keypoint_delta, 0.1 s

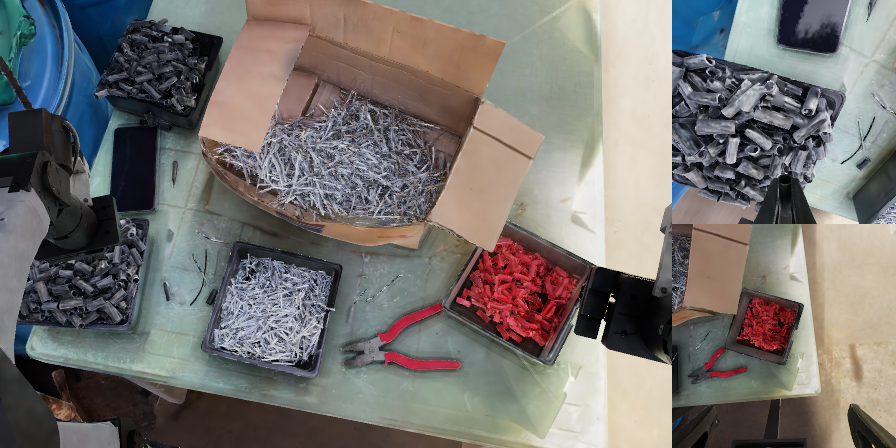R 290 581 156, 11 89 43, 97 0 -25, 93. L -320 774 295, -5 99 12, 97 2 24, 10. Camera 896, 0 92 39, 100 0 0

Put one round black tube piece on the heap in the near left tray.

R500500500 L476495493506498502513499514
